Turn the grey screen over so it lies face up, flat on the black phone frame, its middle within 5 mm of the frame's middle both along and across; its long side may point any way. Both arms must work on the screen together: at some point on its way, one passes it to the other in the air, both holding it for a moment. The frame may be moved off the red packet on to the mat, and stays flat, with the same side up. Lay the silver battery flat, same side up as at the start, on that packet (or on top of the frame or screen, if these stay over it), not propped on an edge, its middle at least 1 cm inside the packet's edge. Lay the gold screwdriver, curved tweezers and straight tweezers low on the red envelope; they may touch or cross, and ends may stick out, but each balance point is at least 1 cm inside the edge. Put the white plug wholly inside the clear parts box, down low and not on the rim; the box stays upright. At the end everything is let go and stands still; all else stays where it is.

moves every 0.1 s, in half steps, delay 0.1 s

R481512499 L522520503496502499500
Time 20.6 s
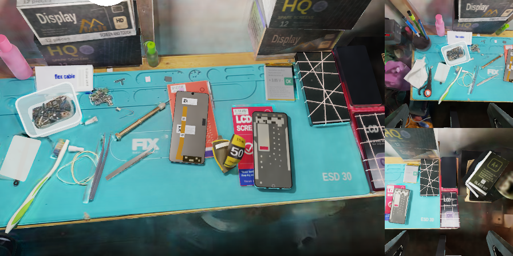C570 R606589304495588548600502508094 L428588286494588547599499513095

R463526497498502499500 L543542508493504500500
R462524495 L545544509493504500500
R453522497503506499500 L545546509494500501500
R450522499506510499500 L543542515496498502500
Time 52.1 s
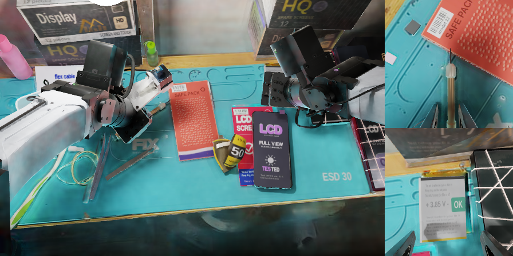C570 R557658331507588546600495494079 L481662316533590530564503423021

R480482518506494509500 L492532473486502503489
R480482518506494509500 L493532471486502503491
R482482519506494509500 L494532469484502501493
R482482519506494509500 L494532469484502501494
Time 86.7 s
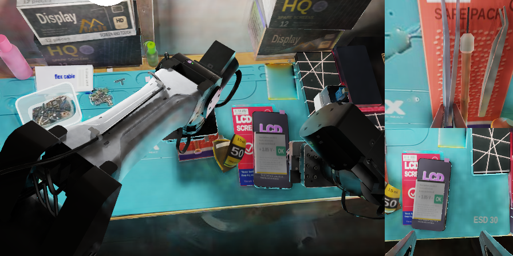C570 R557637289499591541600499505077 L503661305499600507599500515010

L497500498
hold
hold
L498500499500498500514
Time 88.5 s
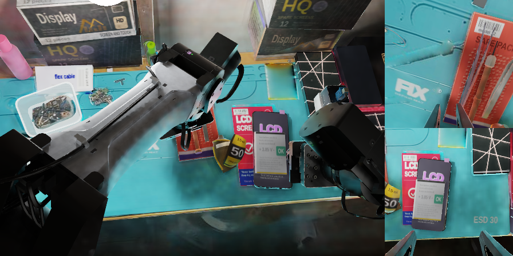C570 R557637289499591541600499505077 L495653308482597515589509544021

L428478506521448522506
L427476508522446520505
L425478506521448522500
L424480504521448522500
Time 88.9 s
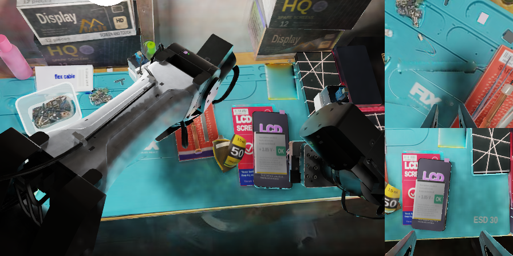C570 R557637289499591541600499505077 L487652310470593519575511566027

L424482504520448524500
L426488502519448525500
L427492503519448525500
L429498504518448527500
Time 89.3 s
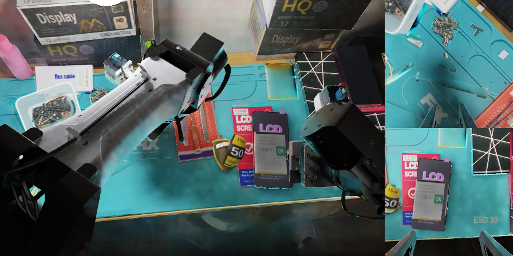C570 R557637289499591541600499505077 L479650311457588519556509583027

L432500504518448527500
L446498501512462521500
L450498499511466520500
L452498496509470518500
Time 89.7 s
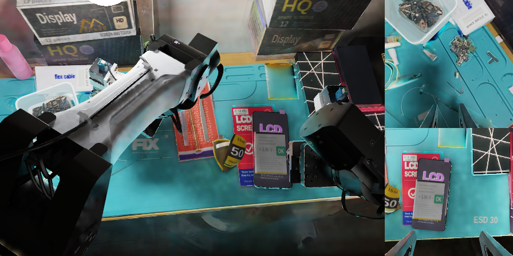C570 R557637289499591541600499505077 L473652313447583516537506593027

L453500497507470517500
L459502493506476516500
L461502493503478517500
L464500492501480516500
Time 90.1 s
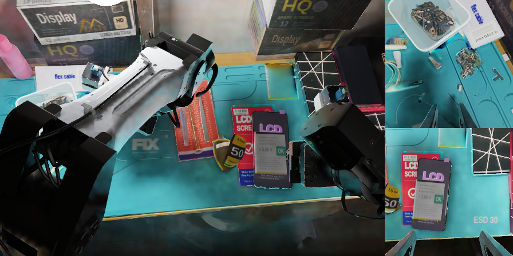C570 R557637289499591541600499505077 L469653314441580514524502597027

L463502494501480516500
L461502493501480516500
L465500490500484514500
L472496491498490510500
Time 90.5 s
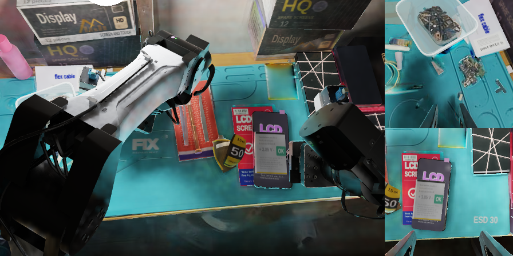C570 R557637289499591541600499505077 L467654314437577511515499599027

L478494490496494509500
L481492489494498508500
L481492489494498508500
L481494489494498508500
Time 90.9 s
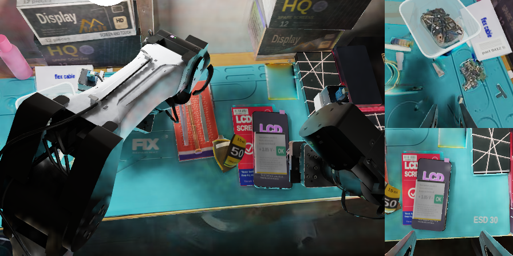C570 R557637289499591541600499505077 L466654314437577510513498599027

L481494489494500508500
L481494489493500507500
L481494489492500509500
L481494489493500507500
L481494489493500507500
L481494489493500507500
L481494489493500507500
L481494489493500507500
L482496490493500507500
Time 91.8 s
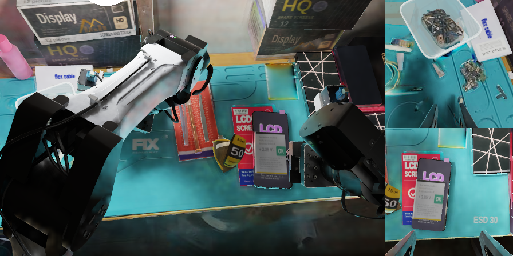C570 R557637289499591541600499505077 L466654314436576510513498599027

L487496491494500505500
L493498493497500505500
L496500495
L498500496
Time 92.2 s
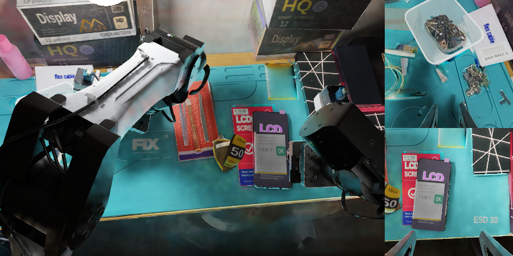C570 R557637289499591541600499505077 L464653313435575508512500599027

L499500497
L499502497
L501502496
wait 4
L484512499
L468524500
L458534500
L457530509
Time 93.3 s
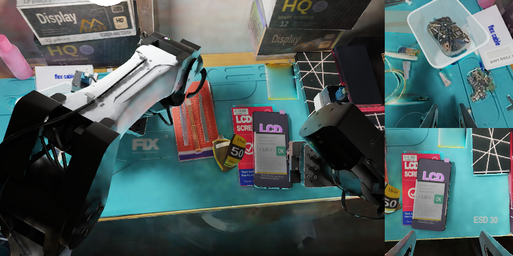C570 R557637289499591541600499505077 L460656311433574505511503599027

L471518517505504496500
L482512519506506495500
L487510518508506496500
L489506516507506497500
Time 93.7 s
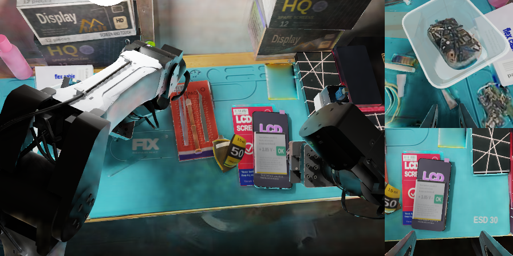C570 R557637289499591541600499505077 L455661312433574504511504599027

L491500516507504497500
L494498515507504497500
L494502513507504497500
L490506510505502496500
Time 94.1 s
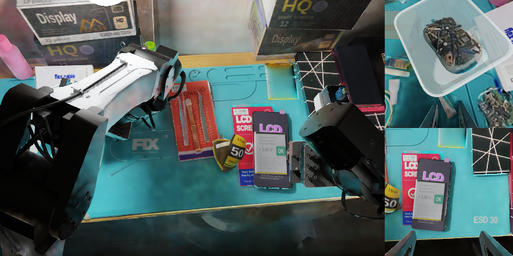C570 R557637289499591541600499505077 L454662313432573506512503599027

L493508507503502495500
L497510505503502492500
L499510504503500492500
L502512504504500491500
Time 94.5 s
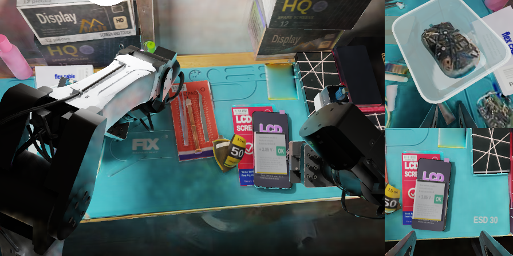C570 R557637289499591541600499505077 L452662313431572507513503599027

L502510504502500490500
L502510504502500490500
L503512502502498490500
L503512502502498490500
